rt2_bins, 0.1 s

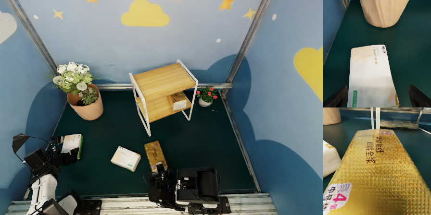R 177 -69 23, 92 24 -30, 26 -96 2, 75. L 255 405 86, 82 0 -57, 0 -100 1, 92. Camera -96 -52 893, 62 -4 -79, -3 -100 3

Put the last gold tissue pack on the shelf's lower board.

0 128 125 130 120 129 129 103 128 128 128 128 128 128 0
